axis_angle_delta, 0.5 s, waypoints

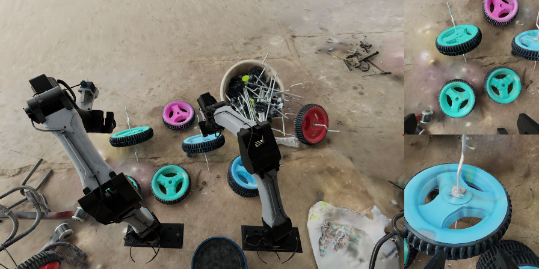R 448 16 244, 29 7 -95, 39 -92 5, 49. L 283 381 514, 47 -1 -88, -2 -100 0, 95. Camera -116 30 1089, 54 2 -84, 3 -100 -1

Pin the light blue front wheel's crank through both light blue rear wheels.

right position: 5.5 3.5 -3.3; rotation: 0.37 -0.63 -0.68 9.0; gripper: 4.6
left position: 0.0 0.0 0.0
